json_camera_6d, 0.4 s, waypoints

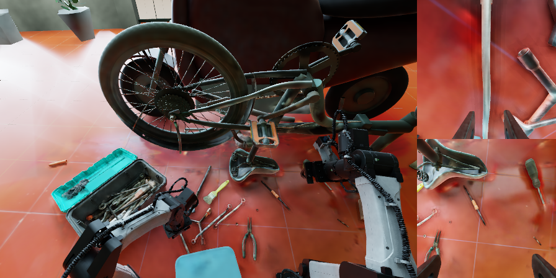R 383 122 662, 0 27 96, 100 -6 2, 94. L -120 387 788, 2 69 73, 85 -39 35, 31. Camera 887, -2 -69 -72
{"right": {"position": [0.383, 0.122, 0.662], "rotation": [-0.059, -0.962, 0.265, 0.998, -0.056, 0.018], "gripper": 0.094}, "left": {"position": [-0.120, 0.387, 0.788], "rotation": [-0.526, -0.611, 0.592, 0.850, -0.393, 0.350], "gripper": 0.031}}

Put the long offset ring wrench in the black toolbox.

{"right": {"position": [0.383, 0.122, 0.662], "rotation": [-0.059, -0.962, 0.265, 0.998, -0.056, 0.018], "gripper": 0.094}, "left": {"position": [-0.125, 0.411, 0.801], "rotation": [-0.514, -0.609, 0.604, 0.858, -0.368, 0.358], "gripper": 0.030}}
